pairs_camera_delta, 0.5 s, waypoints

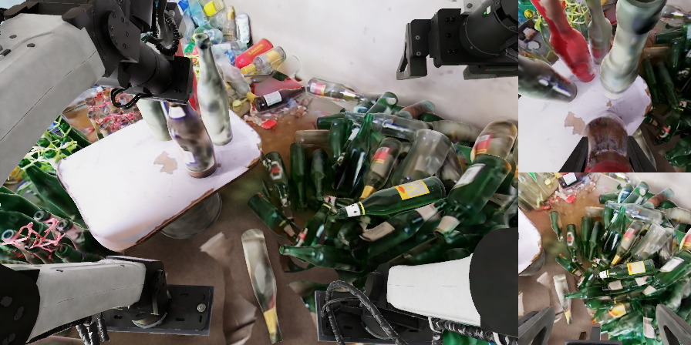R 255 -145 397, 2 11 99, 100 0 -2, 94. L -147 -153 508, 12 -5 99, 98 14 -11, 35. Camera 832, -1 -58 -81

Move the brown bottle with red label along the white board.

R: position x=+0 y=+0 z=+0 | L: position x=-24 y=-25 z=-56 rotation rx=+1.3 ry=-1.5 rz=+0.5 grip=-35
